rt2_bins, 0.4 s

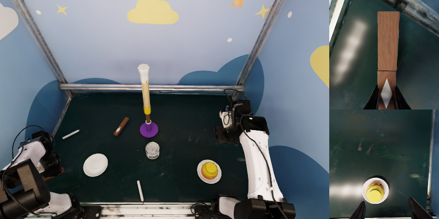R 262 -328 231, 37 0 -93, 7 -100 3, 62. L 171 444 55, -8 19 -98, 88 47 2, 23. Camera -125 -53 885, 64 -2 -77, -1 -100 2

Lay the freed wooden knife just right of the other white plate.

0 129 137 130 118 101 152 97 128 95 141 102 106 106 222
